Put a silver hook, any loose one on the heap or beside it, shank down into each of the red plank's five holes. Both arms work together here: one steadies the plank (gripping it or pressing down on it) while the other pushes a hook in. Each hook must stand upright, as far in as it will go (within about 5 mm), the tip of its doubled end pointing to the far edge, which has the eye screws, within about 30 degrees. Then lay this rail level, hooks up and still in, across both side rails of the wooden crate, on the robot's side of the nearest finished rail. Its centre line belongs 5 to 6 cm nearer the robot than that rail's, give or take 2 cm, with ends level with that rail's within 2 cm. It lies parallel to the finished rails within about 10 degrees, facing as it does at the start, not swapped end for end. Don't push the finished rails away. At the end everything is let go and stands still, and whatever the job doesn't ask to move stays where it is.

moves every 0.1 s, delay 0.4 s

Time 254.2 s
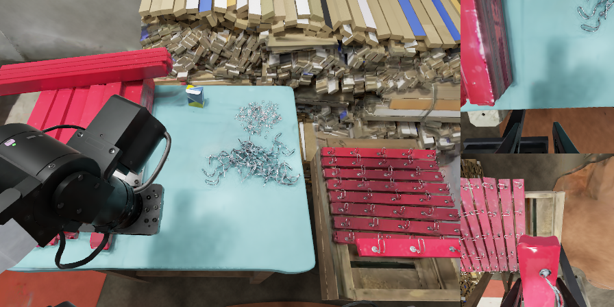C561 R652648277501600501496501400035 L463610284500599516600500497034

R505576497498499502490
R504574498
R503571498
R501562498
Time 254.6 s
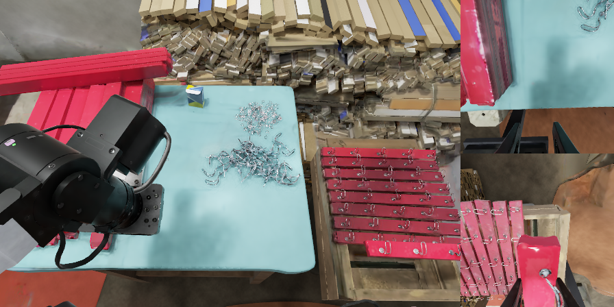C561 R662667277501600501494501400035 L463610284500599516600500497034

R499555497
R495547496
R494543496
R492538495498499502490
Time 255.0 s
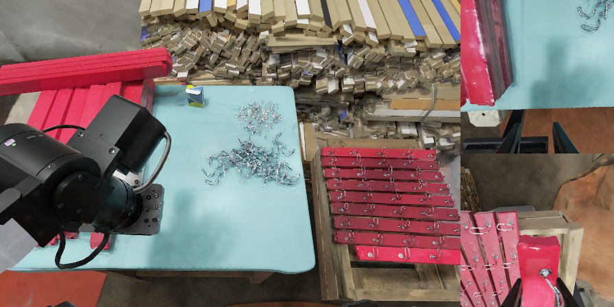C561 R664688278501600501494501400035 L463610284500599516600500497034

R490534494498499503490
R488526494498499503490
R487520494498499503490
R487516494498499504490
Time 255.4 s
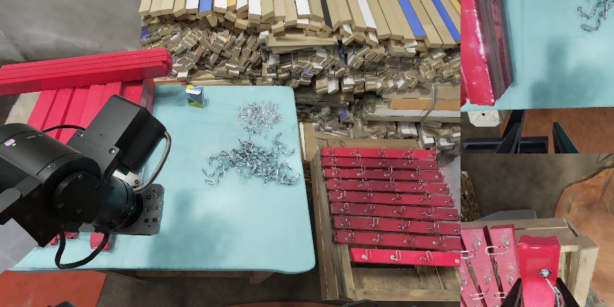C561 R666698279503600501494502400035 L463610284500599516600500497034

R486516493498499504490
R486516493498499504490
R484516493498499505490
R485515493498499504490
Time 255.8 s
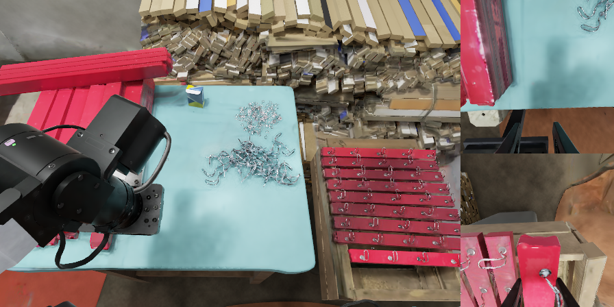C561 R667700279503600502494502400035 L463610284500599516600500497034

R488511494498499503490
R493505496
R496502497
R498501498
